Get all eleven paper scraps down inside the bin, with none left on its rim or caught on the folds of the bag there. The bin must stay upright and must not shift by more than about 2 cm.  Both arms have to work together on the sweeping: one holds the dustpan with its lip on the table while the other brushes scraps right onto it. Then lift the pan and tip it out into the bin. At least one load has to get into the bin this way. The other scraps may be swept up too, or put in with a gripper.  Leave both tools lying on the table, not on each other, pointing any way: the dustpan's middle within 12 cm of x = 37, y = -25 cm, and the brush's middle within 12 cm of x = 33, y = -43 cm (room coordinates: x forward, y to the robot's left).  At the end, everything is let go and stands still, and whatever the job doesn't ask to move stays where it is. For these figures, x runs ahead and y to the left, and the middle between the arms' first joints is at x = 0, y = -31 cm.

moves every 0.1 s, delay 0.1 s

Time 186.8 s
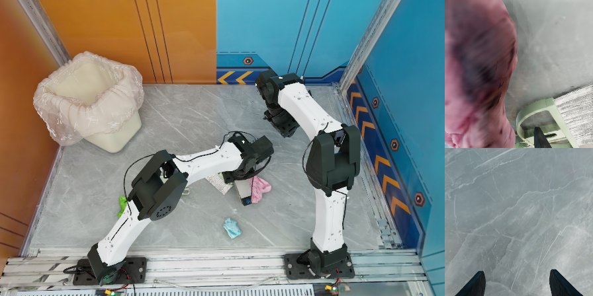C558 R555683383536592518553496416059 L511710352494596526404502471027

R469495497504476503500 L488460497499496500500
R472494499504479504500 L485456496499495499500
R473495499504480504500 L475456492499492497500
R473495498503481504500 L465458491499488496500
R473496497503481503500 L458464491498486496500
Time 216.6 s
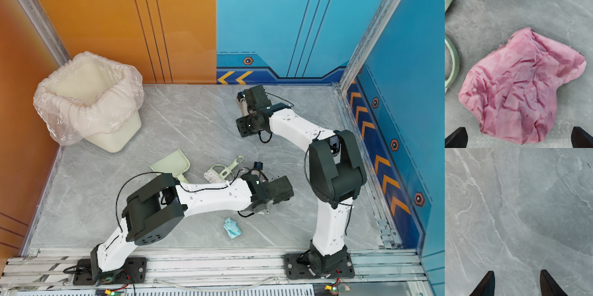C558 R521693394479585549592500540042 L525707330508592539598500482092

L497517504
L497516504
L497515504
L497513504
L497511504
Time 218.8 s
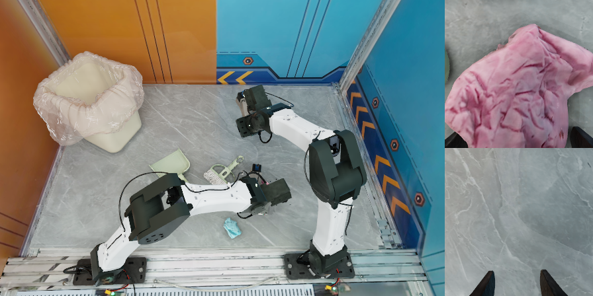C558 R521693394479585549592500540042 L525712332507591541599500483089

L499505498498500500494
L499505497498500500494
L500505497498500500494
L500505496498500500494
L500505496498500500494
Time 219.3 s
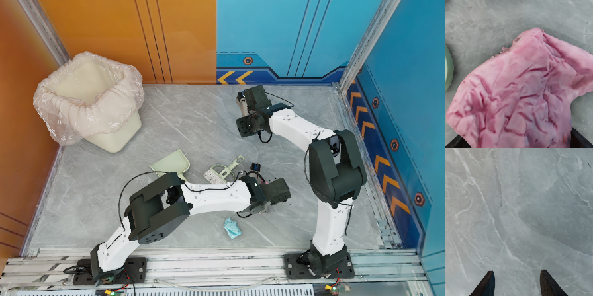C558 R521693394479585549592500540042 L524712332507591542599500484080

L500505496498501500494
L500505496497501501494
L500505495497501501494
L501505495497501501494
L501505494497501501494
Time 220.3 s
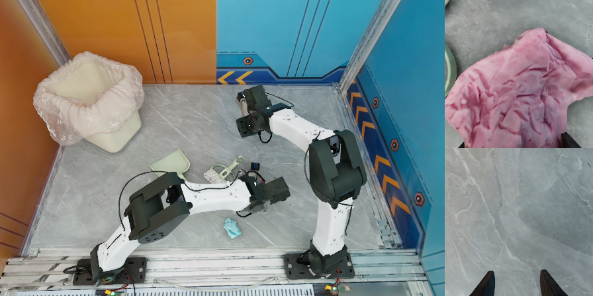C558 R521693394479585549592500540042 L524712333507591542599500485062

L501505494497501501507
L501505493
L501497493
L501489494
L500473496
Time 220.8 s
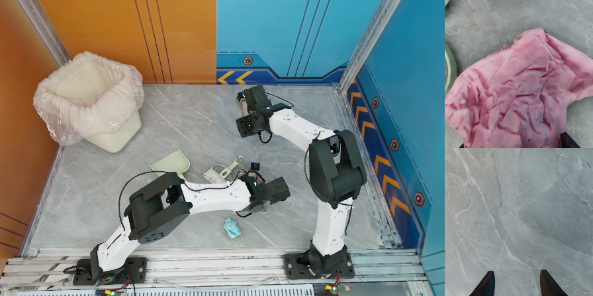C558 R521693394479585549592500540042 L524712333507591542599500485062

L498458497
L485442506501500500500
L474427516504499499500
L478432516505499497500
L471425521507499496500
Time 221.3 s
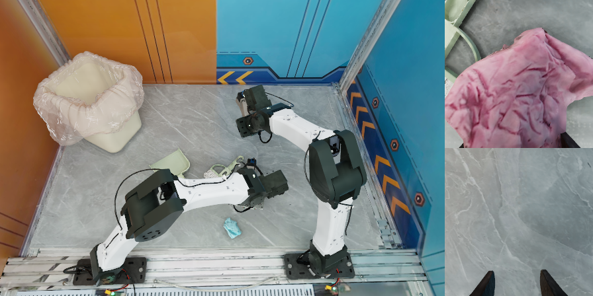C558 R521693394479585549592500540042 L520708333502593536599503486062

L464427522507500498500
L454429526507500499500
L464440520507501499500
L463441519508501499500
L462442518508502500500
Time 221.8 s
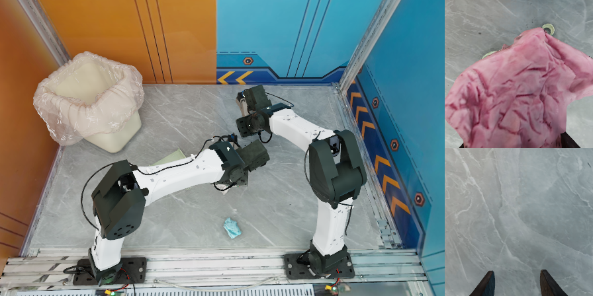C558 R521693394479585549592500540042 L505689344501592539600501493062

L454438522508501501500
L447432527509500500500
L462443519509501499500
L464443517509502499500
L462442518509503499500
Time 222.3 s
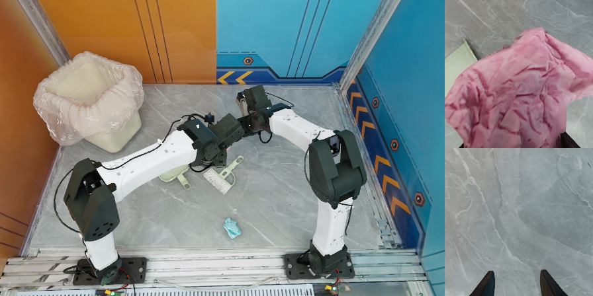C558 R521693394479585549592500540042 L488677352498591540600504497062

L454436522510502499500
L464439519511501498500
L464436517512502498500
L463437516511503499500
L454435520511502499500
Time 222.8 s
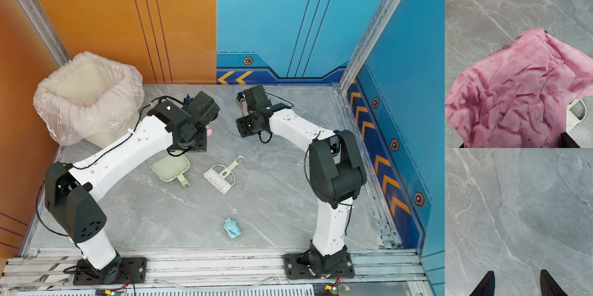C558 R521693394479585549592500540042 L474667360495591542600505500062

L462442516511501499500
L462440513511502499500
L466444510511504499500
L464442512511503499500
L460443513512501500500
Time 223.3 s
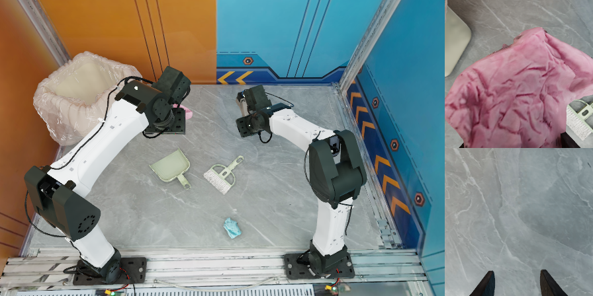C558 R521693394479585549592500540042 L458656369494589545600505503062

L463443512512502500500
L464447511512503500500
L463450511511503500500
L463454512511503501500
L464455513511503501500
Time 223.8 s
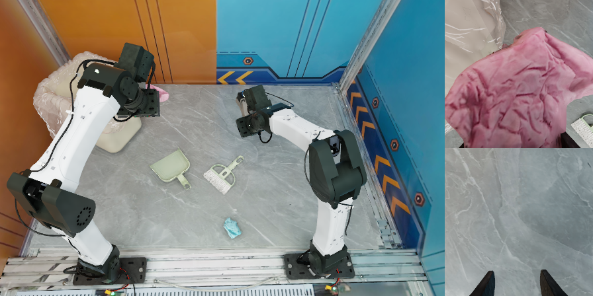C558 R521693394479585549592500540042 L442646376493587549600503508062

L465460515510503502500
L464465516509502502500
L464467516509502502500
L464468516509502502500
L464468516510503502500
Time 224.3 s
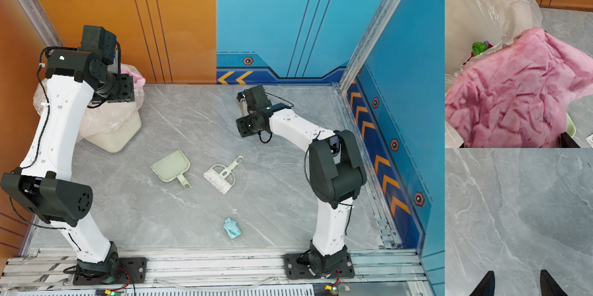C558 R521693394479585549592500540042 L425640383492585552599503512062

L464470517510503502500
L465472516510503502500
L466474517510503502500
L467476517510503502500
L470476517511503502500
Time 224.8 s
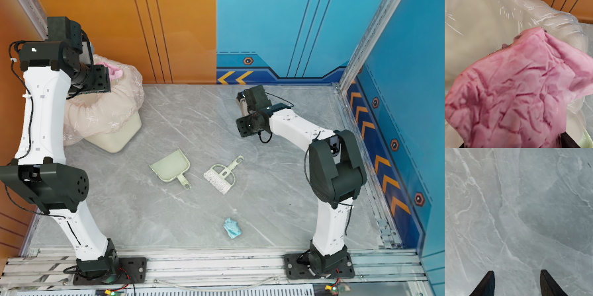C558 R521693394479585549592500540042 L410640390491584553599501515062

L481474512511504503500
L486475511511504503500
L489473512512504503500
L488474513512503504500
L487474513512503504500
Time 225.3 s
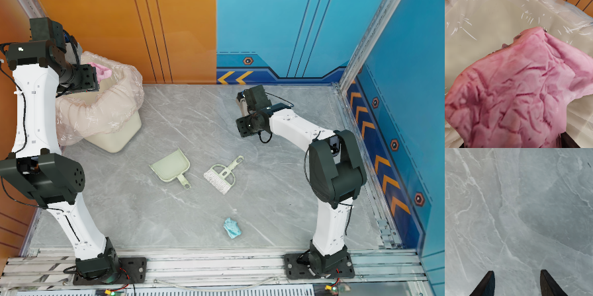C558 R521693394479585549592500540042 L400643394493585552599499515062

L490473512512503504500
L495470510512503504500
L496470509512503504500
L497471508511503505500
L496473508511502505500
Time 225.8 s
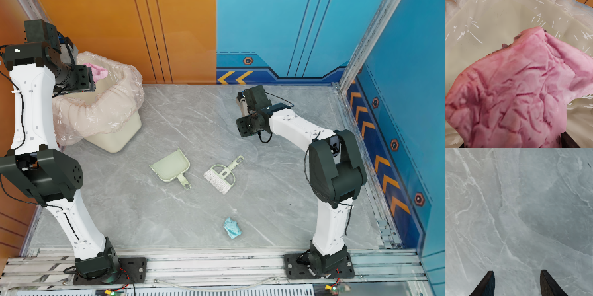C558 R521693394479585549592500540042 L396646396494585552599498515062

L495476508511502504500
L496477508510502504500
L497476506510502504500
L499473506510502505500
L500473505510503505500
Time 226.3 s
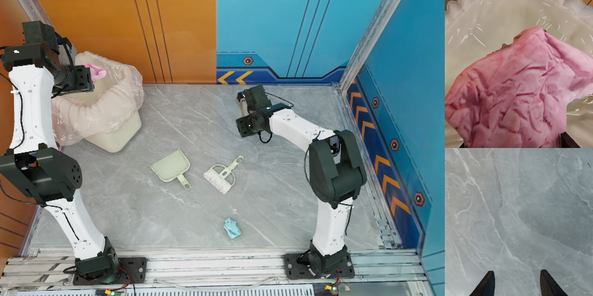C558 R521693394479585549592500540042 L394647397494585553599497516062

L500472504510503505500
L500472504509502504500
L500471504510502504500
L500472503509502504500
L501475502508501503500
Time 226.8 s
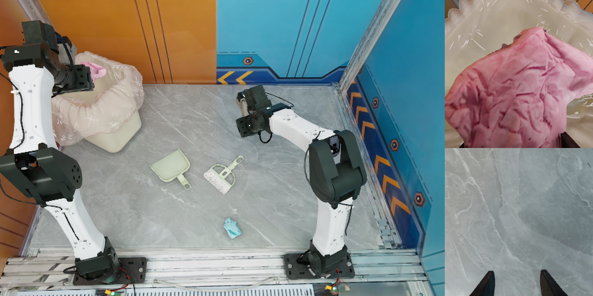C558 R521693394479585549592500540042 L394646398494583555599498514062

L501478499506501503500
L501482498505500502500
L501487497503500501500
L501494498
hold
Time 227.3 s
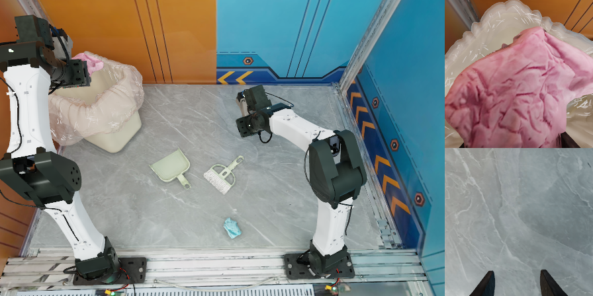C558 R521693394479585549592500540042 L394640398492579561599500513062

L500505500
L500505500
L499505500
L499505500
L499505500
L500505500
L500505500
L499505500
L499504500
L500504500499500500531
L500504500499500500531
L500504500499500500518
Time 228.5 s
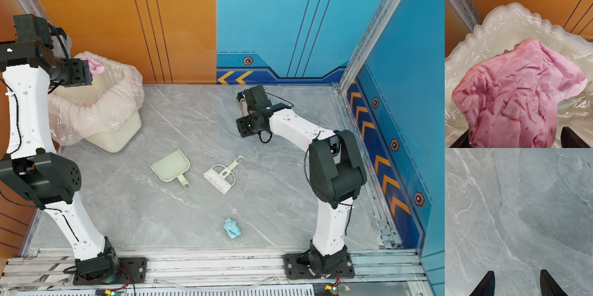C558 R521693394479585549592500540042 L394639398492579561599500513083

L500504500
L500504500
L500503500
hold
hold
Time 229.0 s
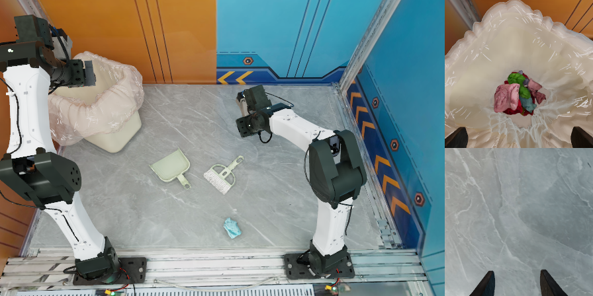C558 R521693394479585549592500540042 L394640398492580560599500513092

hold
hold
hold
R499500497497502501516 L507497496500499500500
R498500494495505501516 L514495492501497501500
R496500489492509502509 L526490485501495501500
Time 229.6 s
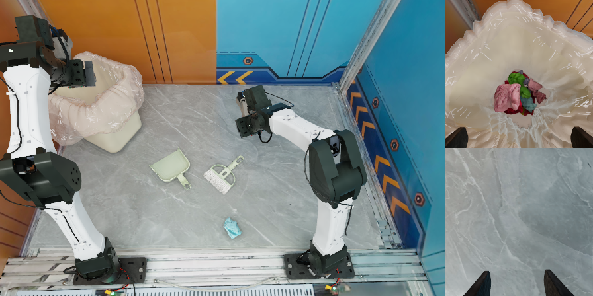C558 R521693394479585548592501539054 L394641398492580559599500514092

R495499487490512503500 L534480478504494502500
R494499487490512503500 L531470478507493502500
R495501486489513502500 L529470475509491503500
R496503485487514502500 L527476476508489503500
R497505484487514501500 L526484476506489502500
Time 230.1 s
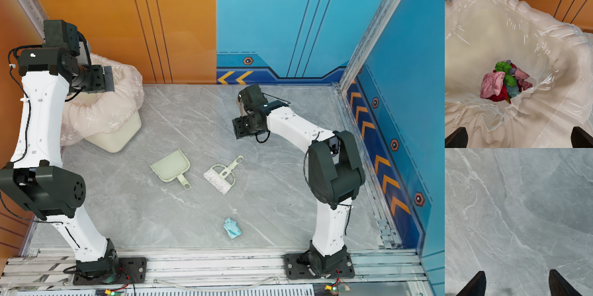C558 R519692390481588542596507528058 L409639390488580558599503516092

R496508483486514501500 L529487478507489502467
R497511481485515500500 L528490477507488502467
R498512481485514500500 L526491476507488502481
R497510481485514500500 L525494477508488502500
R498510480485515501500 L523499477508487502500
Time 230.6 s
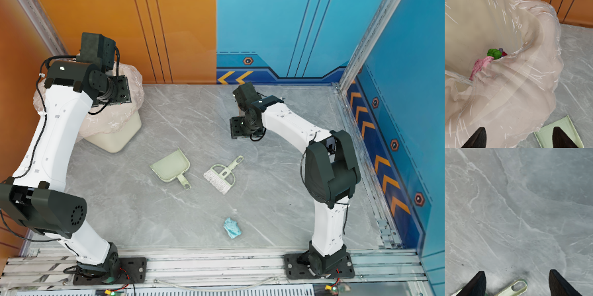C558 R517691385483592535598513514058 L423640382482579558597506522059

R497509481485514501500 L520503478508487502500
R496510479484514501500 L519508480508487501500
R495510479484514501500 L517512482508487501500
R495510479484514501500 L515513483508487500500
R495510478484514501500 L515515484509488500500
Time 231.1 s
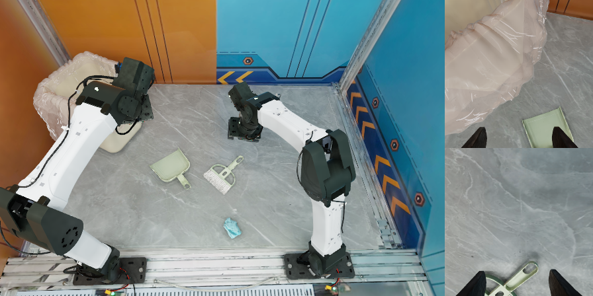C558 R515691380485596525599516495058 L437648372474577558595509531059

R495509478484514501500 L515517485510488500500
R495509478484513501500 L513516485509488500500
R495509477483513501500 L514517486509488500500
R495509477483514501500 L513519486509488500500
R495509477483514500500 L512522486509489500500
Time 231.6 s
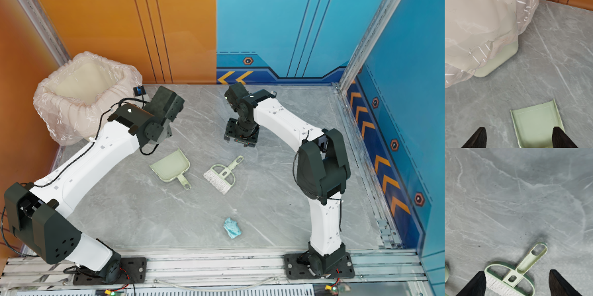C558 R513692375485598514596518478058 L446659366468574559592508539059

R495509476483514500500 L512525486508489500500
R495509476483513500500 L512526487508489500500
R495510477483513500500 L512527488507490501500
R495510477483513500500 L512531487506490502500
R495510478483514500500 L512533487506490503500
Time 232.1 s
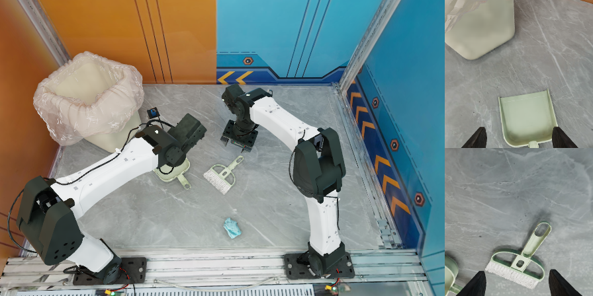C558 R511692370484599504591517462058 L454671359465571561589504546059

R496510478483513500500 L511531487506490503500
R496511479482513500500 L511532486506491503500
R496512479482513500500 L510532485507491503500
R497513479482513500500 L508531485506491503500
R498513480483513500500 L507529486506492503500
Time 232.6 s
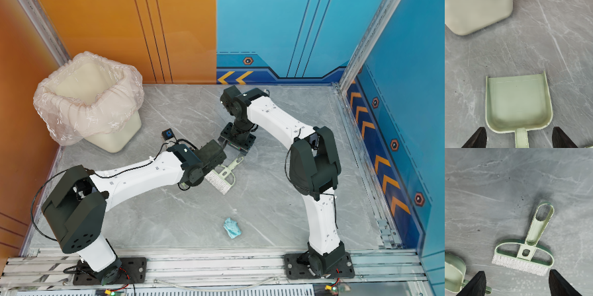C558 R509694366480598494584514447058 L463685354461569561585502553059

R499514482484511499500 L505525488506492503500
R500514484485510499500 L502520489505494504500
R501515485485509499500 L500516491505495504500
R502513486487508498500 L497513493504495505500
R503510487488506498500 L494508495503496505500
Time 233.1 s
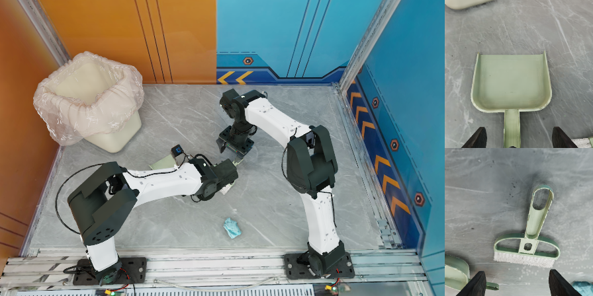C558 R507697364476596486577510437058 L468695349458567562582498558059

R504510487489505498500 L494506495502497506500
R505510488489504498500 L494504495502498506500
R505511488489504498500 L495505495502498507500
R506512489489505497500 L495506495502499507500
R506512489489505497500 L494506495502499507500
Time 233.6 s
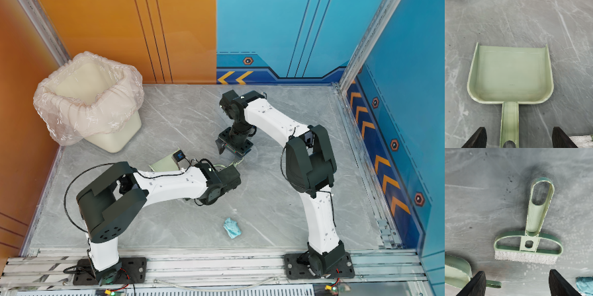C558 R506697363475595484575509434058 L470699348457566562580496560059

R506511489489505497500 L494504496502499507500
R507510489490504497500 L493503497501499507500
R507509489491503497500 L491501497501499508500
R507508490491503497500 L491499498501499507500
R507508490491502497500 L491498498501500507500
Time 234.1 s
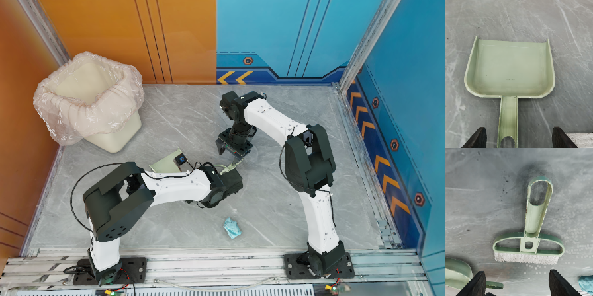C558 R505698363474595482573508432058 L471701347457565562579495561059

R507508490491502497500 L491498498500500508500
R506507491493502497500 L491498498500500508500
R504502494495501498500 L491498498500500507500
R501499497 L493497498500500506500
R500499498 L495497499500500504500
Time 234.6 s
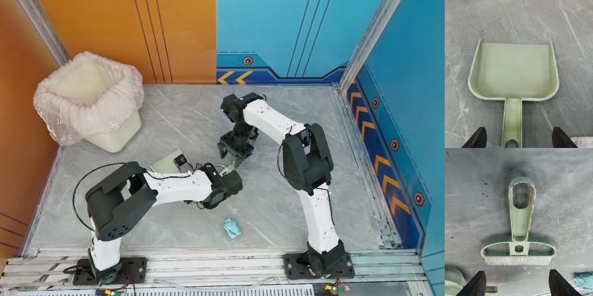C558 R507700360476594476572501431058 L469701347454563562579497561059

L497498499
hold
hold
L502500501
L502500501
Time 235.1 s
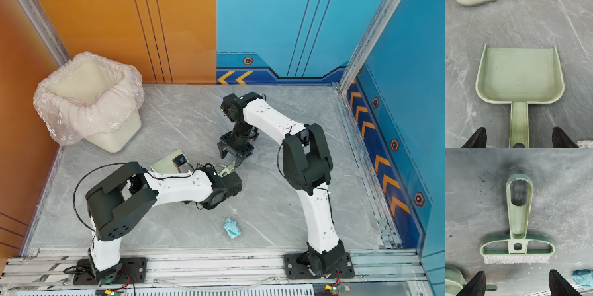C558 R507700360476594475572500431058 L468700346452562562579500561059

hold
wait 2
R504507503501501500500 L498504503
R507514505 L496507506499501499500
R508523506 L494514508
R506526507502501501500 L491519509
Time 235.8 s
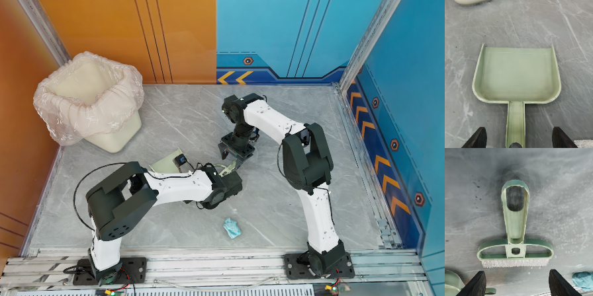C558 R509702360476594475571499430058 L468700347453562563579499561059

R502521506 L492517508
R499517506 L496518507
R498513507503499502500 L498518505
R498513505 L497519504
R499513503 L496517503
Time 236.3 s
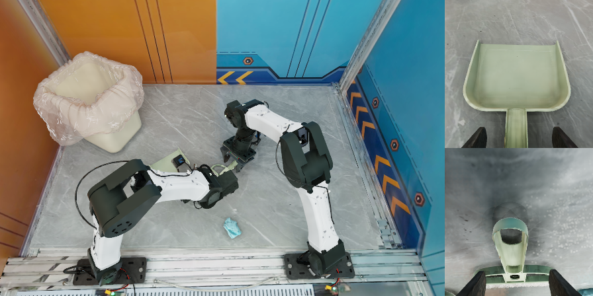C558 R510709361476594475570499429058 L466706349453562563580499560059

R500511502 L497515503
R499509503 L498514503
R499507503 L497511502
R499505503 L497511502
R500504502 L496511501
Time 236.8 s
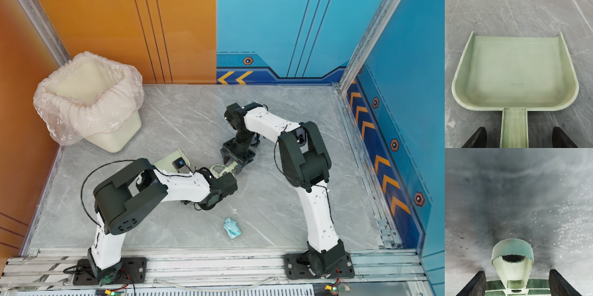C558 R510712361476594476570500429058 L466710350453562563580499560059

R500503501 L496510501
R500503501 L496508501
R500503501 L496505501
R500503501 L496504501
R500503501501499500460 L496504501499501500460
